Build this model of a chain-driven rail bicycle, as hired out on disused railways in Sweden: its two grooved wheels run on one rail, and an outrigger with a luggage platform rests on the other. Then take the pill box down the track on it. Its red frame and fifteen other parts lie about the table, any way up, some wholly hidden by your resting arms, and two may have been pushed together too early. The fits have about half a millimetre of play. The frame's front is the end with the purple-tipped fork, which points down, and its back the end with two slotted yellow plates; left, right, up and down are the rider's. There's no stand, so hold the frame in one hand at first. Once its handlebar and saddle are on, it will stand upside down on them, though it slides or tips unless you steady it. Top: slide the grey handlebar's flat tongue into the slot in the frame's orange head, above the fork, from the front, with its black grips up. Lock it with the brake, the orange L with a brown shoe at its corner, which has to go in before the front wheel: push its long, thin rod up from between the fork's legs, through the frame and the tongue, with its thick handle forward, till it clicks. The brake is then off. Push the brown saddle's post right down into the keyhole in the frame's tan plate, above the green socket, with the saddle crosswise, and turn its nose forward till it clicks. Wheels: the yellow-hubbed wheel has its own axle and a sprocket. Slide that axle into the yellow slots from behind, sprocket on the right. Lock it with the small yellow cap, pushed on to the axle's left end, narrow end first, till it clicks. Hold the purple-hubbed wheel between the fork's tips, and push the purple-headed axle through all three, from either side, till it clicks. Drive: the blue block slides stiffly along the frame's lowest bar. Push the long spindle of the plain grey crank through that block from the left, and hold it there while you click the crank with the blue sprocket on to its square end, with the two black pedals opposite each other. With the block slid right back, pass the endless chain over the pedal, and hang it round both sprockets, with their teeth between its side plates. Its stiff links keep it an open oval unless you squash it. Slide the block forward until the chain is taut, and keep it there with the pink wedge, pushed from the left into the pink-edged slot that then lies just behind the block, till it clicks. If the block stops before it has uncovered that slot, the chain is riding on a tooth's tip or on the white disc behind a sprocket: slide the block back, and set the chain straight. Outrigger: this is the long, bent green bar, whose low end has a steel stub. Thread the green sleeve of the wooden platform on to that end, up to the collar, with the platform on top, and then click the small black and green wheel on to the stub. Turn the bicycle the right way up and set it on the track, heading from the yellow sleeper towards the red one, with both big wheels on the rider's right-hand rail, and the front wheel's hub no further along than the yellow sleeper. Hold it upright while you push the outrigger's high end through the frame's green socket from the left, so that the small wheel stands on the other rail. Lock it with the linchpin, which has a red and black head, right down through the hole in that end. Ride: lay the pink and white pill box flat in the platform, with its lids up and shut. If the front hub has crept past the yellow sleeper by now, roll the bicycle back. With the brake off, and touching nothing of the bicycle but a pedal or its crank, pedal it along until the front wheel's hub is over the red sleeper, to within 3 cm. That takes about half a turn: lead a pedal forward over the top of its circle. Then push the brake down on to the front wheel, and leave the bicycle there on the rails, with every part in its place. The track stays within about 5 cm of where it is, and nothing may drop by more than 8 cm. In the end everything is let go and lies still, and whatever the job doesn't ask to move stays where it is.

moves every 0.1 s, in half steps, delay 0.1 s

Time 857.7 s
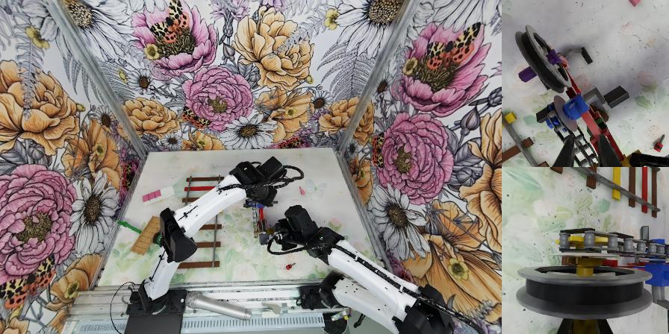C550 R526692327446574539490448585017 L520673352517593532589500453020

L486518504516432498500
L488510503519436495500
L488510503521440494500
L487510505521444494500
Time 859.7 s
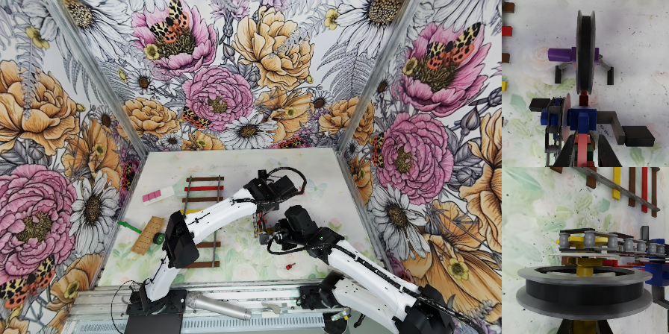C550 R526692327446574539490448585017 L519681353498586551600499506020

L499492498
L499492498
L500492500
L500492500
L499492498
L499492498
L499494498
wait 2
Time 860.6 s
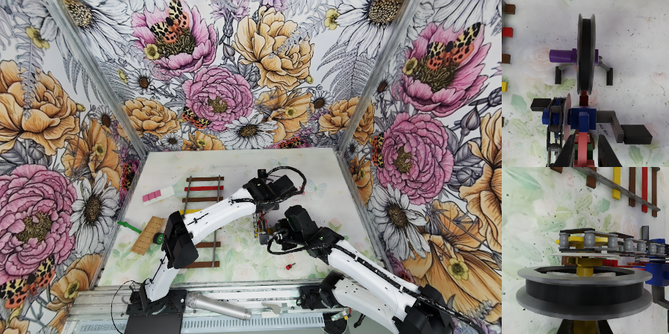C550 R526692327446574539490448585017 L519680353499586551600498506020

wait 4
L501504504
L502508506
L500514508499502502500
L501520512499504504500
L500524515499504504500
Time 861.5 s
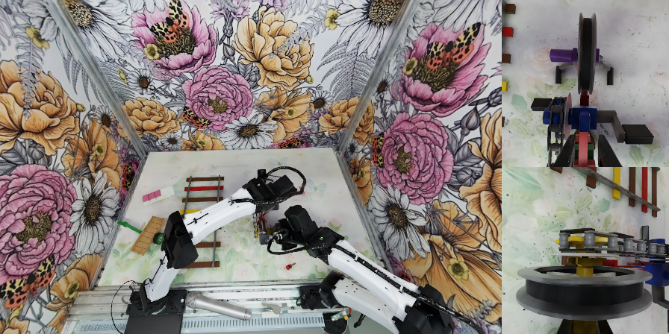C550 R526692328446574539490448585017 L519680353499586551600498506020

L499528519
L500526516
L502524516
L504526515
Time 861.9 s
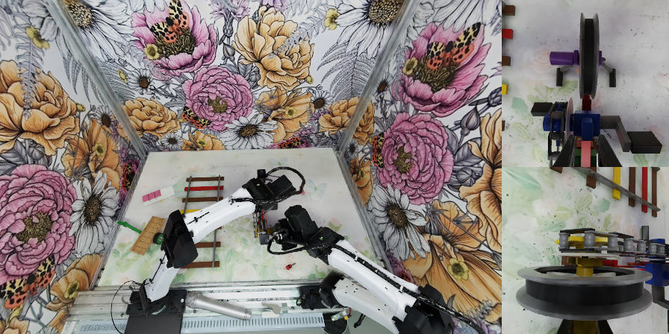C550 R526692328446574539490448585017 L518682355498586551600499505020

L504530514
L504530515
L504528515
L504526514
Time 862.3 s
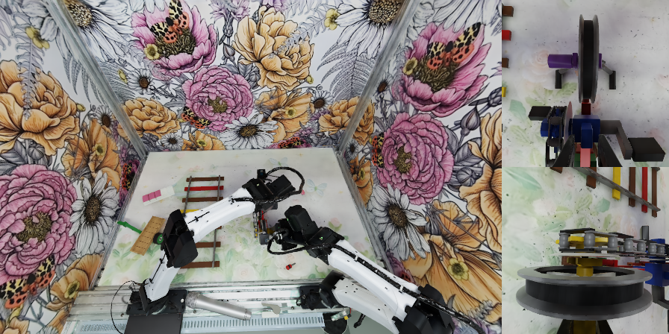C550 R526692328446574539490448585017 L518683356499585552600499505020

L503528510
L504528507497502503480
L503526505497502503480
L503524505497502503492
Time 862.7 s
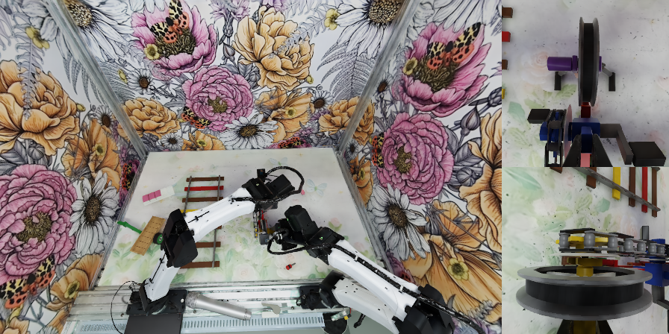C550 R526692328446574539490448585017 L518683357499585552600498505010

L503526505497502503492
L503524505497502503492
L503524505
L503524505
L503524503
L503522503
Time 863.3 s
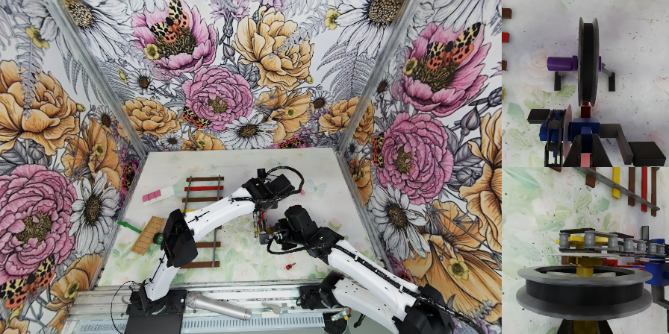C550 R527692328446574540490448585017 L518683357499585552600498504010

L502522501
L502522501
L502522501
L501522502
L502510499498500501492
L501498498
L502498499499500498514
L502500499499500498508
L501500498499500498505
L501494496
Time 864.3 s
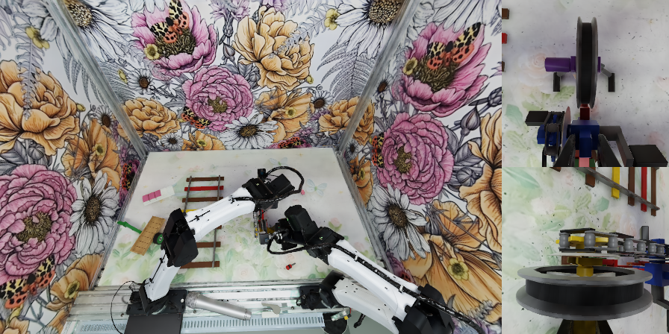C550 R527692328447574540490447584017 L518685358500585552600498504018

L500486494
L500484494
L500484494
L500484494
L500484494
L499490498500498500500
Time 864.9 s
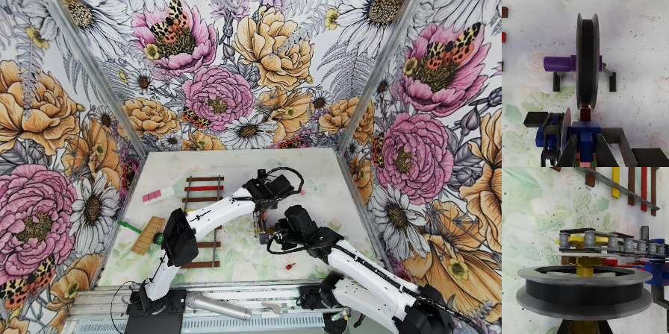C550 R527692328447574540490447584017 L518685358499586552600499503017

L499496502
L502500506500498500500
L502510506499500502500
L503512505
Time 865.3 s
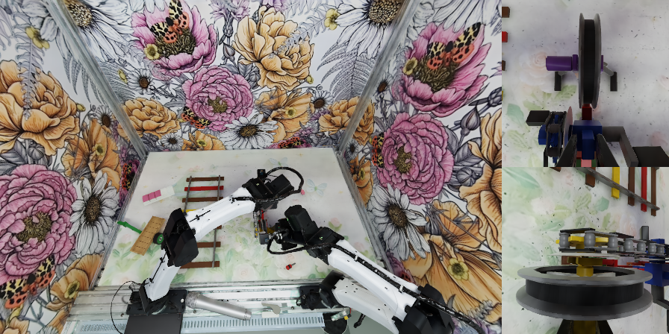C550 R527692328447574540490447584017 L518685357499586552600499504017

L503516505
L503516505
L503514503
L503512503
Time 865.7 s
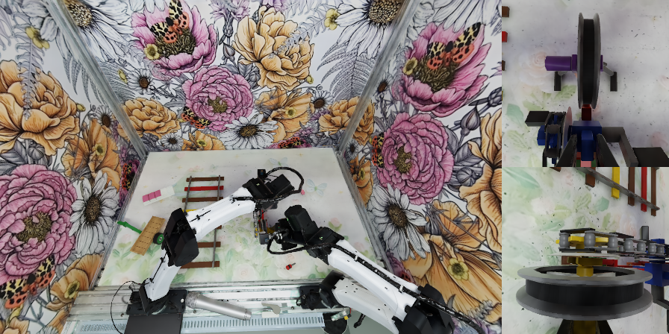C550 R527692328447574540490447584017 L518685357499586551600499504017

L503512503
L503512503
L503510503
L503506503
L501500504
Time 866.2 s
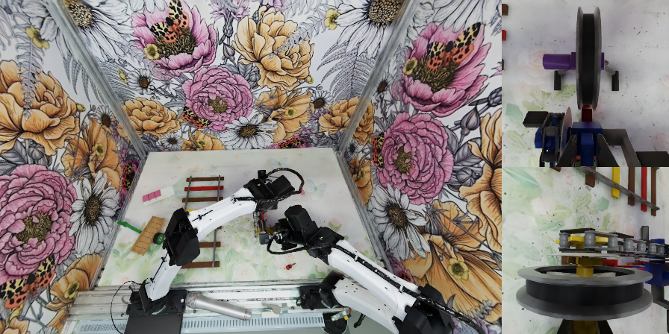C550 R527692328447574540490447584017 L518687357498586551600500504017

L501496504
L501494504
L501494504
L501496502
hold
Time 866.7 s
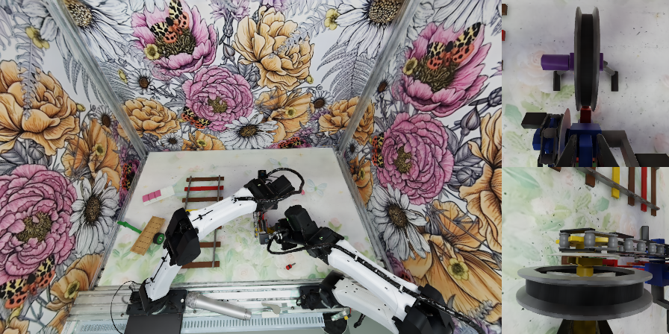C550 R527692328447574540490447584017 L518687358498586551600500504017

hold
hold
L500500500498500501484
L500500500498500501484
L500500500500500500491
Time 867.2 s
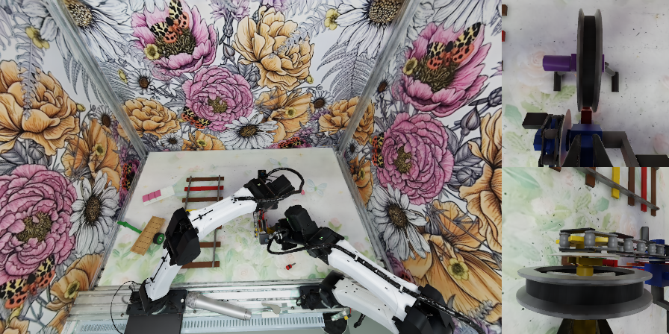C550 R527692328447574540490447584017 L518687358498586551600500504010

L500500500500500500491
L500500500500500500491
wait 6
R500500500500500500532
R498500501500500500532
R498500501500500500525
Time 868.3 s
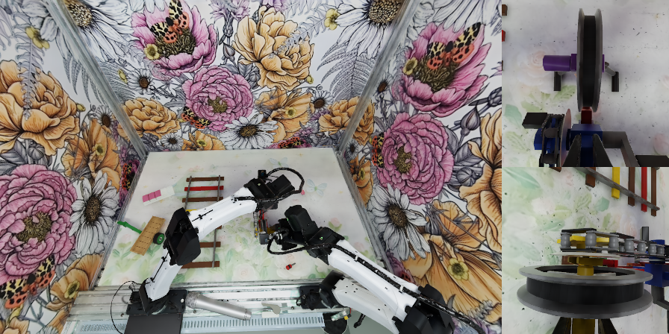C550 R527692328447575540490448585035 L518687358498586551600500504010

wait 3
R503492497
R509484494
R521468484
R532452479
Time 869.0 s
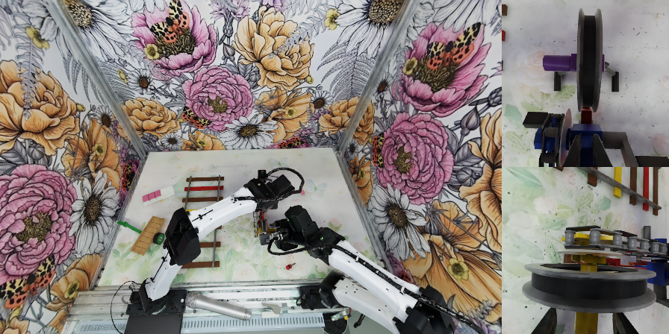C550 R527691327447575539490448585047 L518687358498586551600500504010

R541446483504504507500
R553454488503508512500
R561472505507512525495
R563482519512512538495
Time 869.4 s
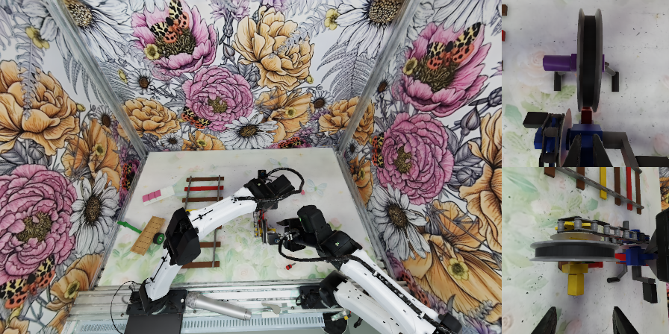C550 R534682326444570545497444583047 L518687358498586551600500504010

R548484541525500541493
R523476556538484542495
R503456574555466535494
R496444582568456530500
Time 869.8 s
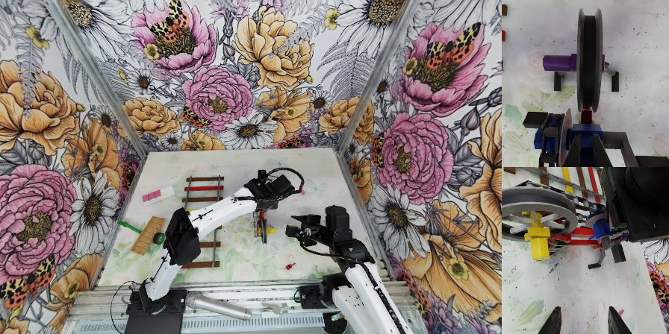C550 R545680333437553557516437576039 L518687358498586551600500504010

R492450579578448521500
R488460573586444515500
R480482559587444508500
R475494548588446504500
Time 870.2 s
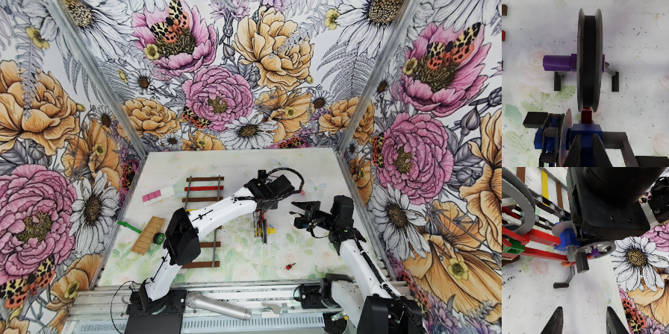C550 R545680348421530553511422561036 L518687358498586551600500504010

R474502525585450501500
R478506512581456500500
R484504496568466499500
R489502488556474500500
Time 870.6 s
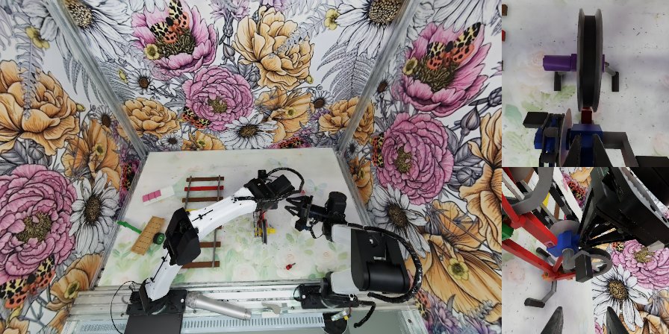C550 R542685354410514540502407537036 L518687358498586551600500504010

R495492487539484500500
R499492488525490500500
R501494489514496498500
R502502491
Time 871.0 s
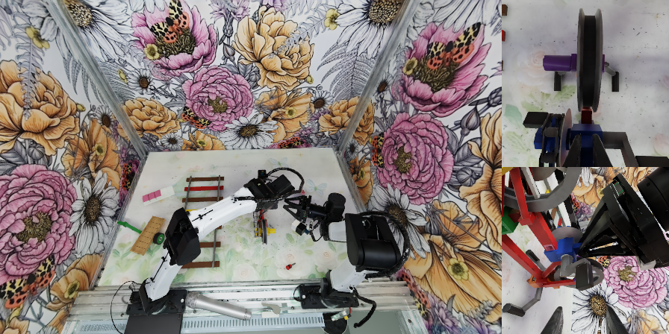C550 R540684354406506534500402519036 L518687358498586551600500504010

R502506493
R502506493
R503506495
R503504497
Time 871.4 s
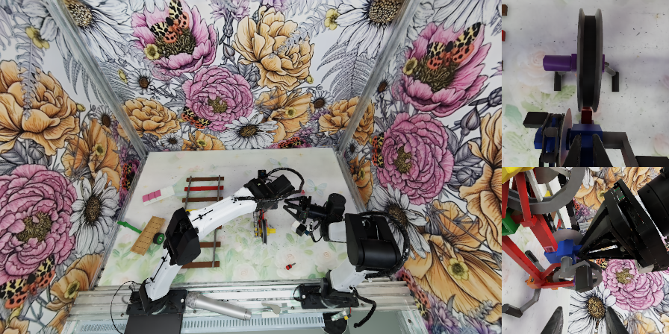C550 R540684353406506533500401517036 L518687358498586551600500504010

hold
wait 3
R492498502
R485500506
R473500509
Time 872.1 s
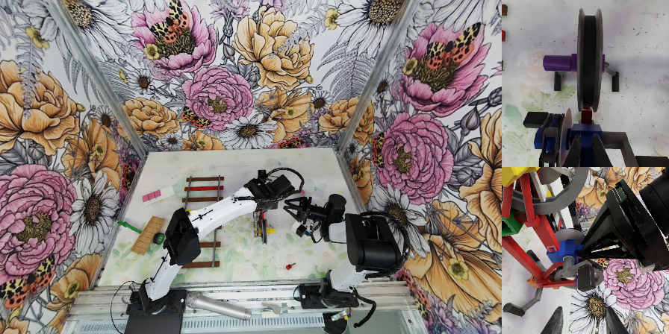C550 R541685353406506534500401517036 L518687358498586551600500504010

R467502515
R467504517
R474506521494504502500
R479504522496504501500
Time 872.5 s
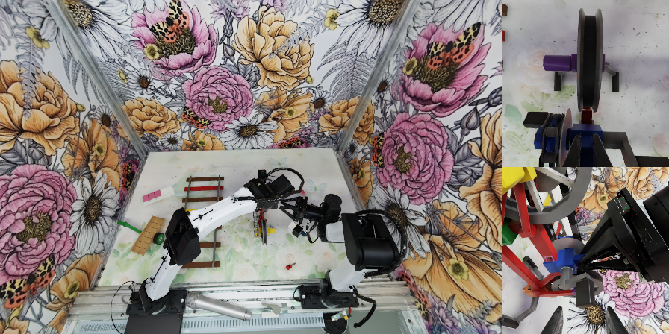C550 R536684352405506532499401515036 L518687358498586551600500504010

R479502522
R477500524
R479498524
R481498523
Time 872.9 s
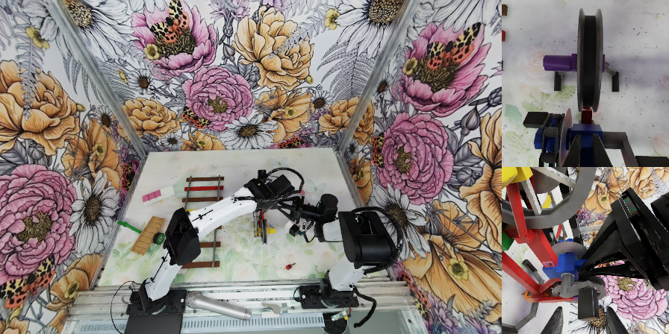C550 R533685353405506531499401516036 L518687358498586551600500504010

R483498523496506501500
R487500520
R490500519
R494500518
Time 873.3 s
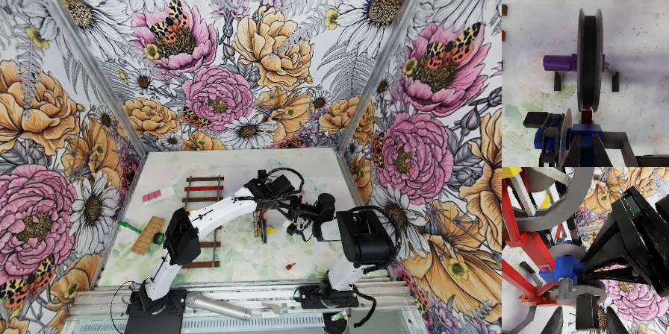C550 R532685354405506532499401516036 L518687358498586551600500504010

R494500516
R494500516
R494500516
R495498514
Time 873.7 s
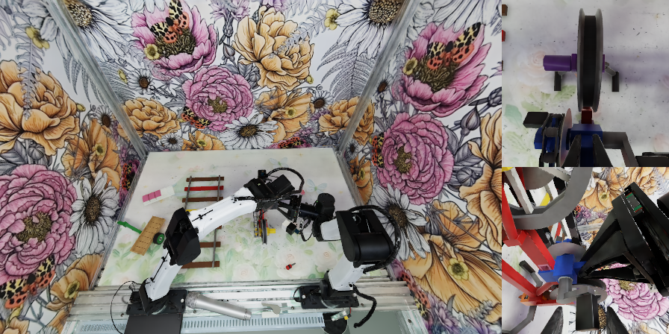C550 R531685355406507533499401517036 L518687358498586551600500504010

R498498509
hold
hold
R500500500500500500494
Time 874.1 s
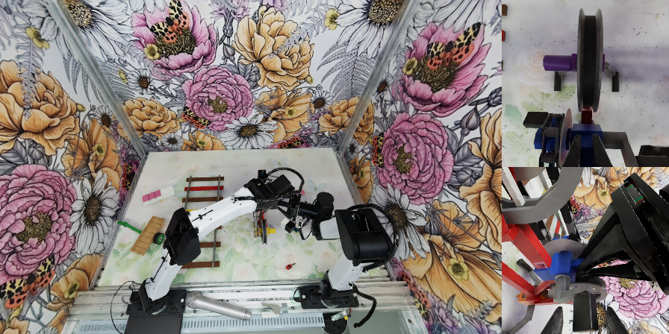C550 R531685356406506534500402518036 L518687358498586551600500504010

R500500500502498499494
hold
hold
hold
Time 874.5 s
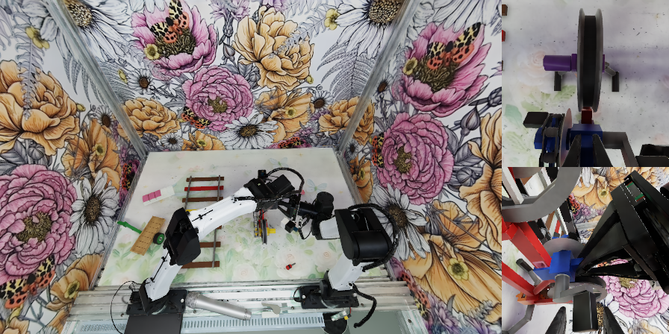C550 R531685356406506534500402518031 L518687358498586551600500504010

hold
R499500498502500499486
R499500498502500499486
R499500498502500499492
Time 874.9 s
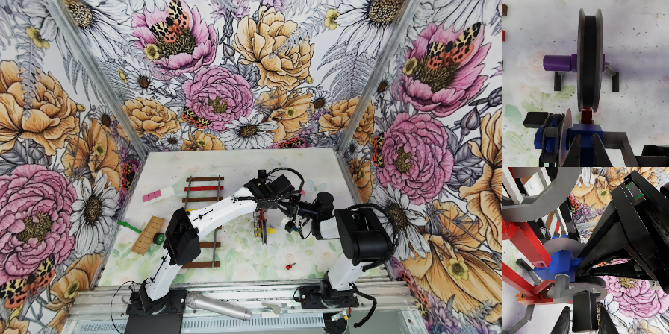C550 R531685356406506534500402518022 L518687358498586551600500504010

hold
hold
hold
R499502498500500500488
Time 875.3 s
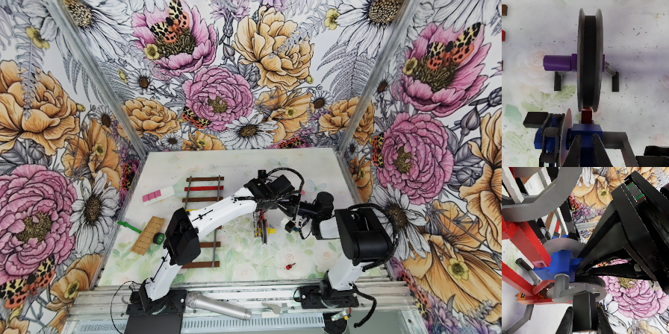C550 R531685356406506534499401517019 L518687358498586551600500504010

R499502498500500500488
R499502498498500501489
R499502498498500501489
R499502498498500501489
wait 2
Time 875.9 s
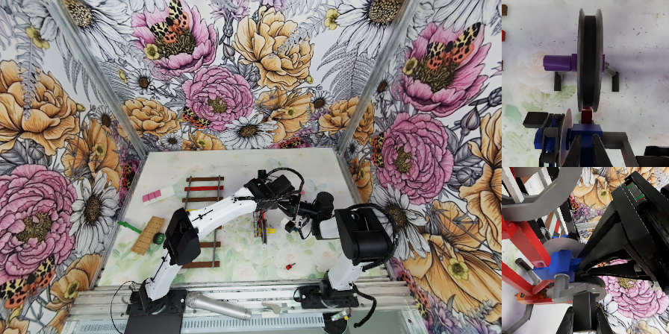C550 R531685356406506534499401516018 L518687358498586551600500504010

hold
hold
hold
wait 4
R501500502
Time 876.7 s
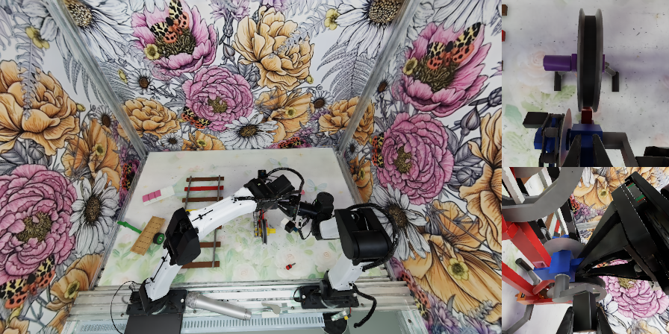C550 R531685356406506534500401517018 L518687358498586551600500504010

R500500506
R500500515
R500498523
R500502531
R498508533
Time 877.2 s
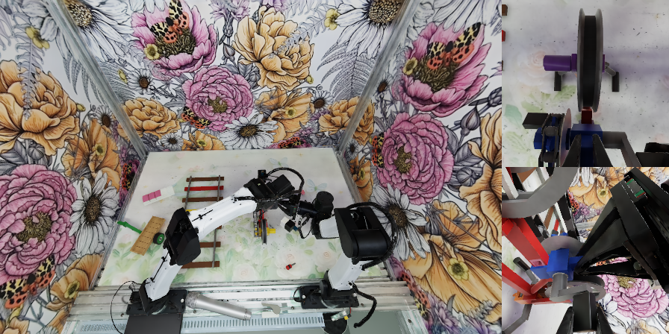C550 R531684358406506534500401516018 L518687358498586551600500504010

R500514531
R499522529
R500528523
R501530518493500498490
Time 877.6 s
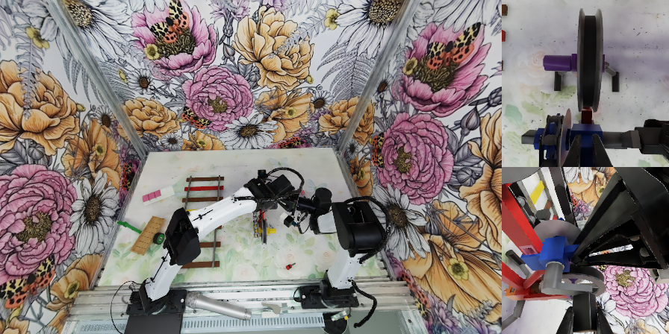C550 R531685363406505534500401514018 L518687358498586551600500504010

R501528510493500498490
R500528506493498498490
R501530504
R501530502
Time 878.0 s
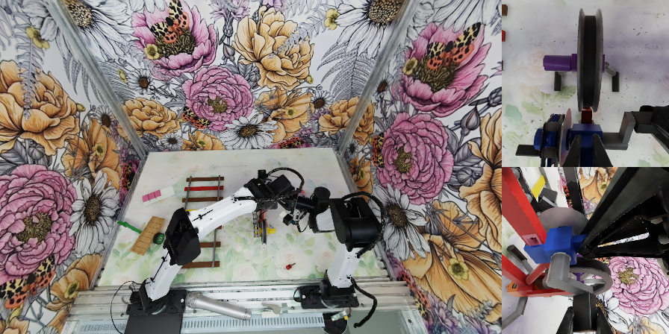C550 R531688365407505535500401515018 L518687358498586551600500504010

R499528498
R499524496
R498516494
R498508494
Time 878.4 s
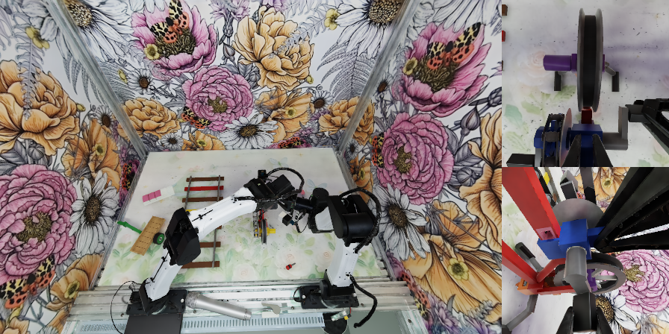C550 R531692366407507536500402519018 L518687358498586551600500504010

R498502494504494499490
R498500494504494499490
R498500494504494499490
R498500494504494499490
R498500494504494499490
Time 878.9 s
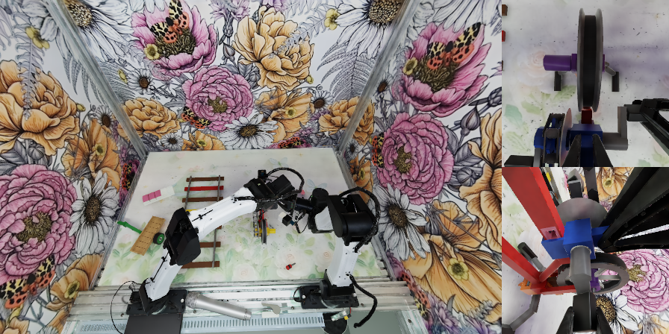C550 R531692366407507536500402519018 L518687358498586551600500504010

R498500494
R498500494
R498500494
R498500494
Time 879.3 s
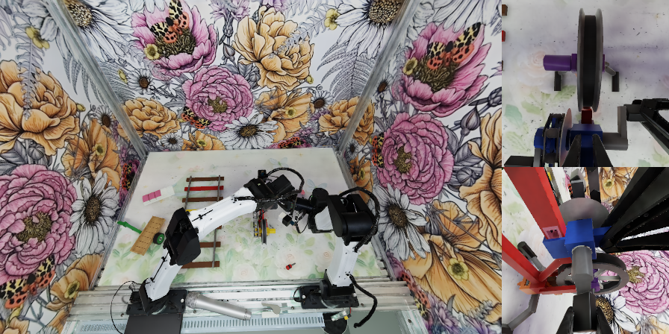C550 R531692366407507535499401517018 L518687358498586551600500504010

R498500494
R498500494
R498500494
R498500494
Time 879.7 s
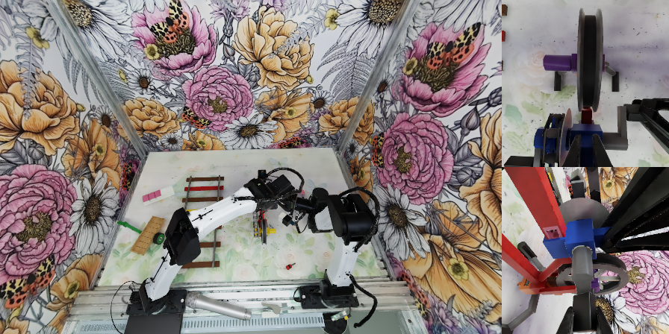C550 R531692366407507535499401517018 L518687358498586551600500503010

R498500494
R498500494
R498500494
R499500496
R498500494
R499500496
R499500496
R499500496
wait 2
R501502504500500500532
R501502512500500500532
R505502517500506500522
